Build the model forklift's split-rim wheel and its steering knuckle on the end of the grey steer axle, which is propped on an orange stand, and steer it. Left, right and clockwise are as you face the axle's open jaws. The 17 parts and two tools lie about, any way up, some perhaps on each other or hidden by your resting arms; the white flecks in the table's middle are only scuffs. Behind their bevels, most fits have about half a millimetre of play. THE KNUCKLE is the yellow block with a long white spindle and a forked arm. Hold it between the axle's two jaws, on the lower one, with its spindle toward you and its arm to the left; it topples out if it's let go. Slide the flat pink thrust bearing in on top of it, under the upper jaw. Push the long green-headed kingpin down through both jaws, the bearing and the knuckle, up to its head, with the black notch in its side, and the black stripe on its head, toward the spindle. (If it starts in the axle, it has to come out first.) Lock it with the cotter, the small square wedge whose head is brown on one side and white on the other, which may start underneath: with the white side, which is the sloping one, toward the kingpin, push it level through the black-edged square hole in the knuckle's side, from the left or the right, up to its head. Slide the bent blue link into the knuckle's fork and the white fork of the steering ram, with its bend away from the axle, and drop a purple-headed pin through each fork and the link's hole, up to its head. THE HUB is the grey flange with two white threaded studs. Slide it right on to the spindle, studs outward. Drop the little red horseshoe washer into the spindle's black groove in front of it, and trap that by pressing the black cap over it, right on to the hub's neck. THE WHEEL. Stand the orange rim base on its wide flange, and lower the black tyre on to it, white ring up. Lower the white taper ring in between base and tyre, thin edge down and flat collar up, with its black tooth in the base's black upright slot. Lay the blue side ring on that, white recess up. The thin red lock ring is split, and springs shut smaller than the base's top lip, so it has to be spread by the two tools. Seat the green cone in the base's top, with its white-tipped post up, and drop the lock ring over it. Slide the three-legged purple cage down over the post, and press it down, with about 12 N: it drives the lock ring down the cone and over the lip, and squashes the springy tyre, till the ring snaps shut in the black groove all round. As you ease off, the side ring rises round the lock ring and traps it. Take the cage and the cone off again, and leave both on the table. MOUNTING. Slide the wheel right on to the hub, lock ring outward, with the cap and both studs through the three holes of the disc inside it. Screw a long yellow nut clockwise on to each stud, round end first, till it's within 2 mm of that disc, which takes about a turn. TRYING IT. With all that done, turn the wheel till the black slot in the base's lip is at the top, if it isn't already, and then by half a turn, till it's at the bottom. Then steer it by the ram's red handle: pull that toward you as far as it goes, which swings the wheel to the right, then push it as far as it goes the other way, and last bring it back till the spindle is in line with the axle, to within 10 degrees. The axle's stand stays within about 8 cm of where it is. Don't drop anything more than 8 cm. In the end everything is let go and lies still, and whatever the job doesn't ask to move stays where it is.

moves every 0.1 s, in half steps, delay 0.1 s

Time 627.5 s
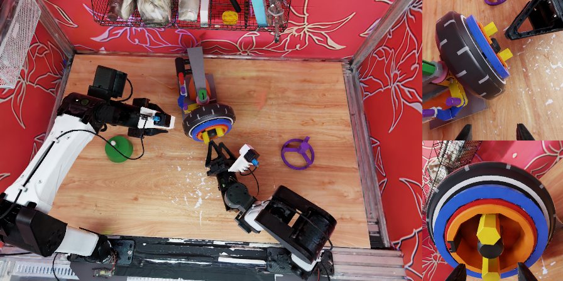C568 R504692324472498596559579519046 L471672328571569515485535408037

R494500512
R493502510
R494502509
R494502509
R494502509
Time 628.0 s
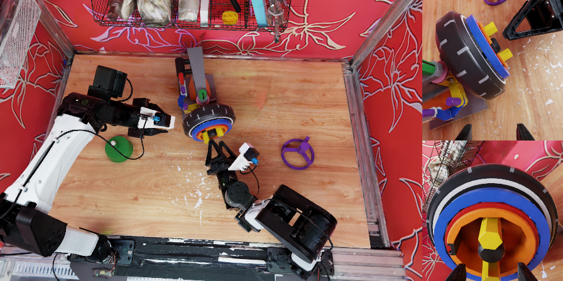C568 R504692325471498596560578520046 L471672328571569515485535408037

R496504508
R496506505
R498508501
R498508501
R500508500
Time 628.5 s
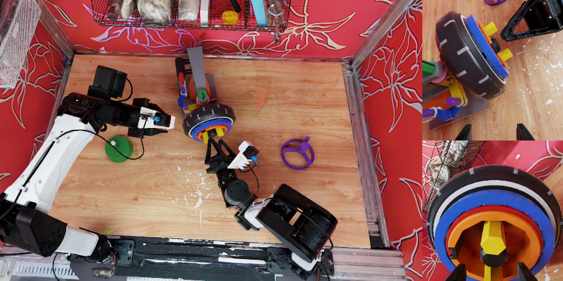C568 R504691326471497596560578520046 L471672328571569515485535408037

R500506500
R500506500
R500504500
hold
hold
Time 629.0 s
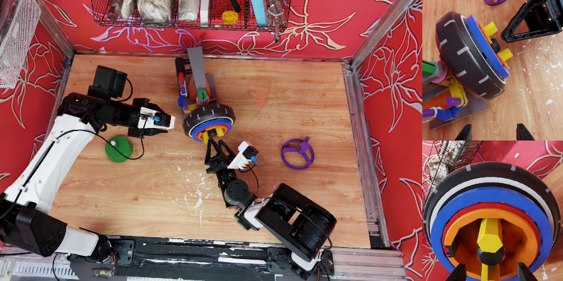C568 R504692326471498596560577520046 L471672328571569515485535408037

hold
R498500507
R494500515
R495502514
R495502514
R497502512
R495500514
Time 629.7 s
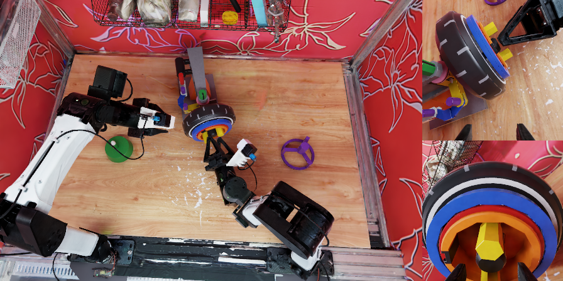C568 R503692328471498596560577520046 L471672328571569515485535408037

R496500515
R495500516
R495502514
R497502510
R498504504
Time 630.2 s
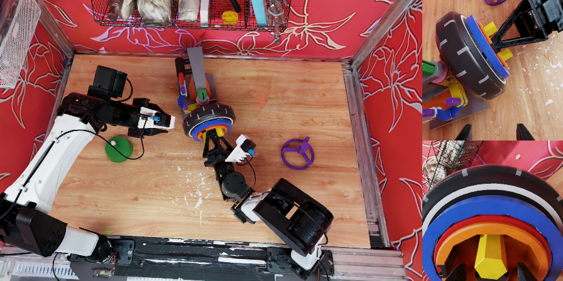C568 R502692331472498596560577520046 L471672328571569515485535408037

hold
hold
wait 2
R500500500501500502495
R500500500501500502495
R500498500501500502495
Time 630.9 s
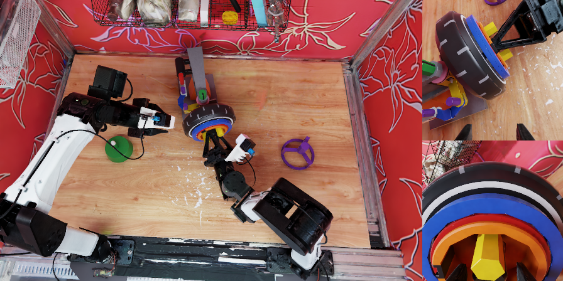C568 R502693332471499596561577520043 L471672328571569515485535408037

R500494500502500503495
R500492500502500503495
R500492500502500503495
R500494500501500502495
R500496500501500502495
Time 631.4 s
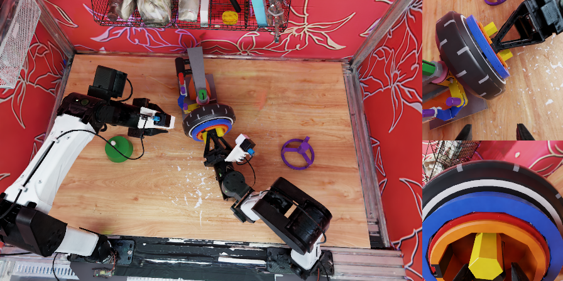C568 R502693332471498596561577520035 L471672328571569515485535408037

R500496500501500502495
R500496500501500502495
R500498500500500500495
R500500500500500500495
R500500500500500500495
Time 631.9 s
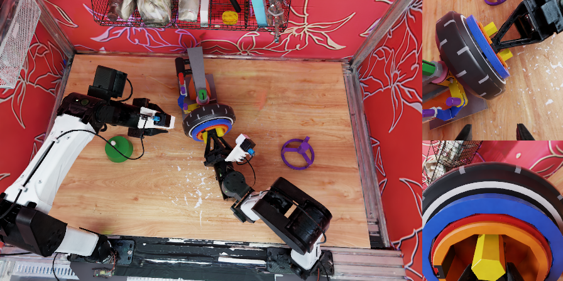C568 R502692332471498596560577520028 L471672328571569515485535408037

R500500500500500500495
R498500504500500500508
R499500508
R498500507
R498500507
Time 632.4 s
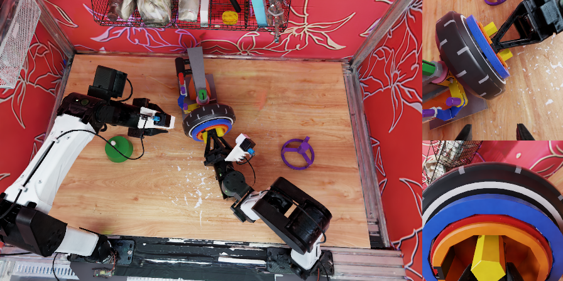C568 R502692332471498596560577520028 L471672328571569515485535408037

R498500504
R498500504
R498500504
R498500504
R498500504
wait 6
R500500503486498541500
R500500503474496582500
R500500503464494615500
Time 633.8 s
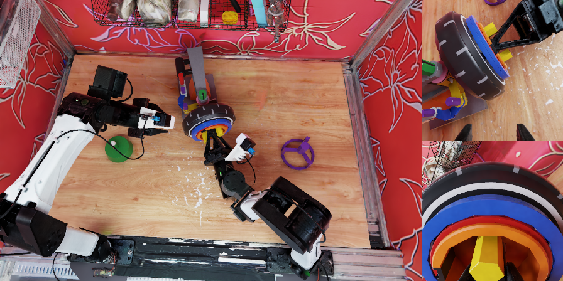C568 R502692332471498596553583519028 L471672328571569515485535408037

R500500503459492634500
R500500503469494601500
R500500503481496565500
R500498503490498533500
R500498503495500516500
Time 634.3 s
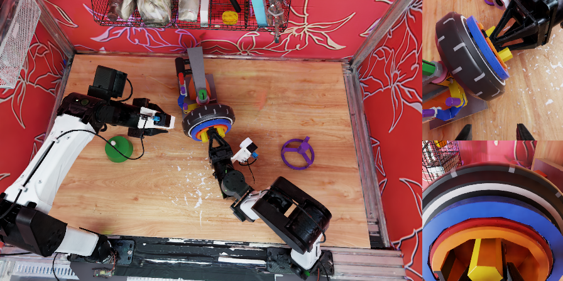C568 R501692332470497595498600502028 L471672328571569515485535408037

R500498503497500510500
hold
hold
hold
hold
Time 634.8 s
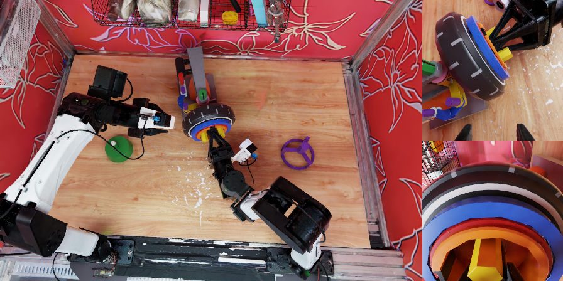C568 R501692332470497595492600501028 L471672328571569515485535408037

hold
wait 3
R500498503513502458500
R500498503524506416500
R501498504536508382500
R502498503542508363500
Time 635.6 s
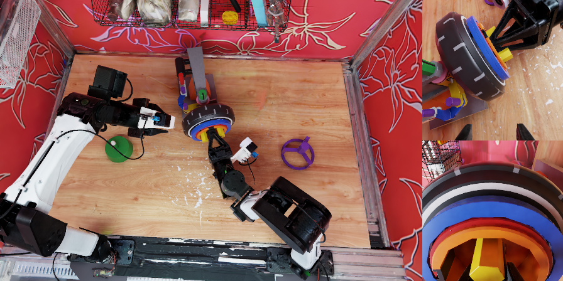C568 R501692332470497595510599506028 L471672328571569515485535408037

R502498503544510353500
R502500503545510348500
R502500503547510347500
R502500503545510345500
R502500503545510345500
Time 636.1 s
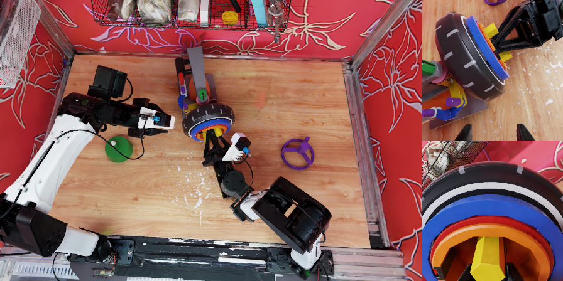C568 R501692332471498596579556526028 L471672328571569515485535408037

R502500503547510344500
R502502503547510344500
R502502503545510345500
R502502503545510345500
R502502503545510345500
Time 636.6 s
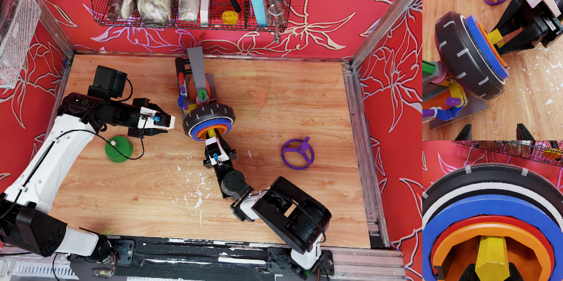C568 R501691332472497596591468526028 L471672328571569515485535408037

R502502503545510345500
R504502502545510345500
R504502502547510347500
R504502502547512347500
R505502504534508386500
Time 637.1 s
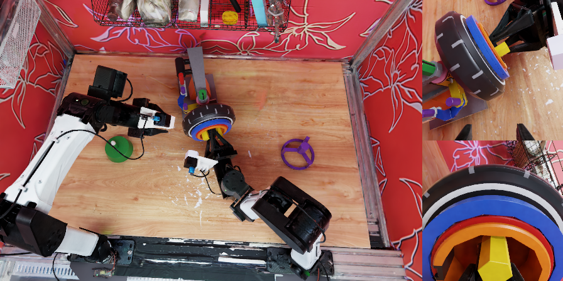C568 R501691332471496596531405505028 L471672328571569515485535408037

R505500504521508429500
R505500504511506462500
R507500502506504478500
R505500504505504486500
R505500504503504490500
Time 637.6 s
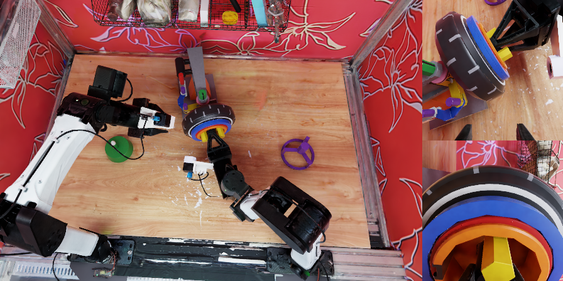C568 R500691332471495596494400493028 L471672328571569515485535408037

R505500504502504493500
R505500504501502494500
R505500504
R505500504
R507500502
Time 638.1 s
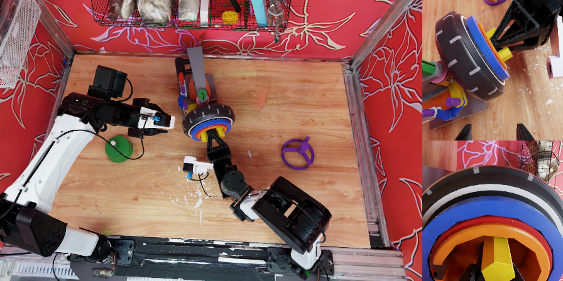C568 R500691332471495596492401493028 L471672328571569515485535408037

R505500504
R507500502
R505500504503504490490
R505500504505504481490
R505500504505504484490
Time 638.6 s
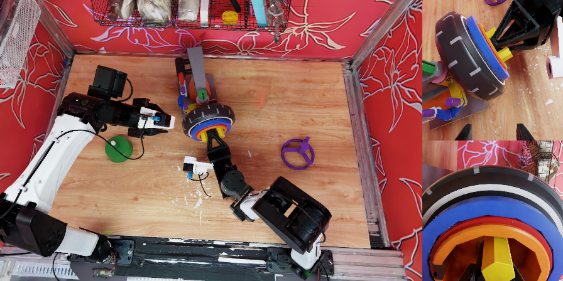C568 R500691332471495596490401492028 L471672328571569515485535408037

R505500504503502488490
R505500504501502494522
R505500504500502497522
R506500501500502497516
R500508490
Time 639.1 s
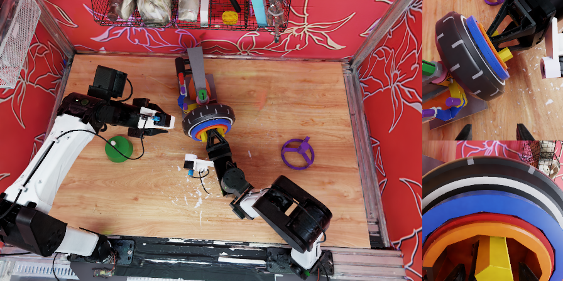C568 R501690334473494596485402490048 L471672328571569515485535408037

R499510488
R500510490
R501508492
R500504493
R499502496
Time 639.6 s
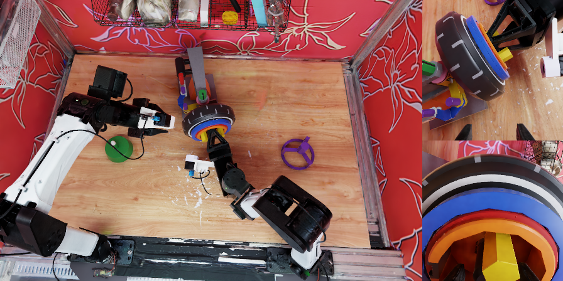C568 R502691333473495596483402490049 L471672328571569515485535408037

hold
hold
R502498483
R505500471
R506496465
R506482478505500506500
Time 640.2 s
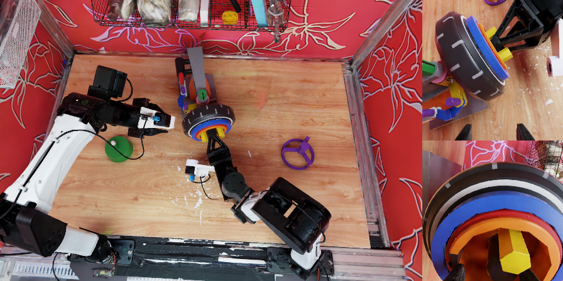C568 R502694330472498596481402493049 L471672328571569515485535408037

R507476482505500506500
R508472484506500508500
R507470482506500508500
R507470482507500510500
R507472482507502510500
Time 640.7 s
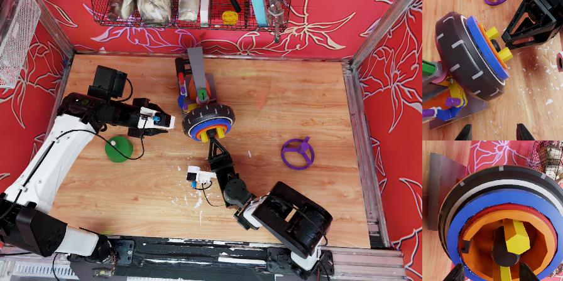C568 R503695326471499596480402493049 L471672328571569515485535408037

R507474482506502508500
R506472488506502508500
R505470496506502508500
R503470500506502508500
R503474500506500508500
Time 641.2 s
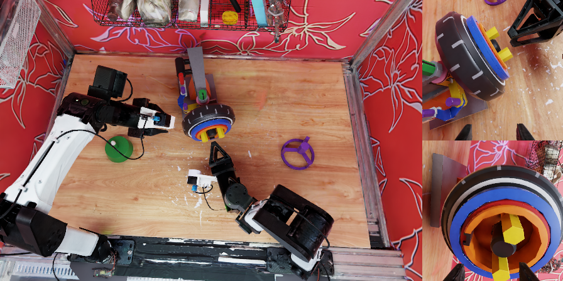C568 R503695323472499596480402493049 L471672328571569515485535408037

R501476502506500508500
R500476500506500508500
R500478500505500506500
R500482500504500505500
R501490502
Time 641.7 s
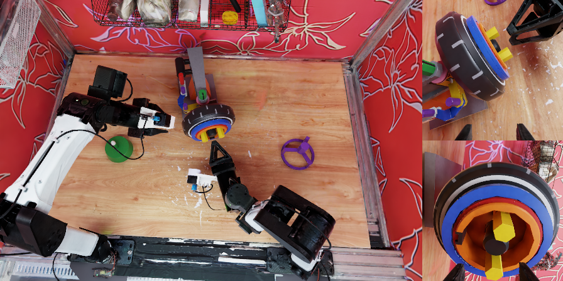C568 R504692323472496596482402491049 L471672328571569515485535408037

hold
hold
hold
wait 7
R500502500500500500460
R500504500500500500460
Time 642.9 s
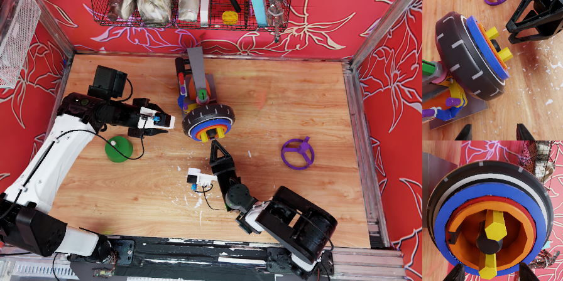C568 R504691323472495596484402490040 L471672328571569515485535408037

R500502500500500500470
R500504500500500500492
hold
hold
R498504501
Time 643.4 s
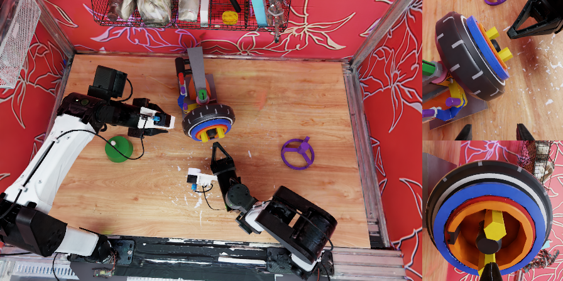C568 R504691323472495596484402490000 L471672328571569515485535408037

R497504510
R495502519
R491500524
R489498526
R489502518
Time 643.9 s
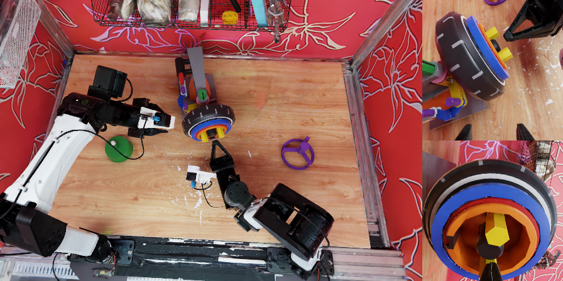C568 R503691326473494596484402490000 L471672328571569515485535408037

R489506516
R491508517
R494508515
R493508518
R493508518
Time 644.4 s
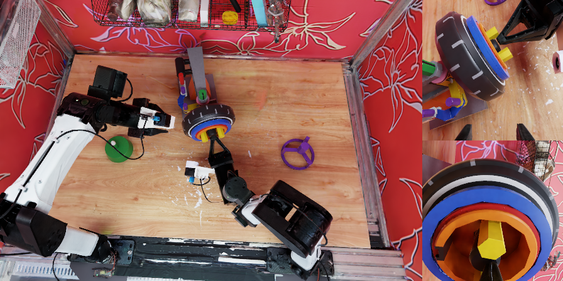C568 R502690328473493596485402489000 L471672328571569515485535408037

R494510515
R494510509
R494510509
R494510509
R494510509
R494510509496498495500
R494510509
R494510509
R494510509
R496510508
R494510509
R496510508
R496510508
R496510508
R496506501498500497500
R498502494500498500500
R501500479
R506500468
R509498463
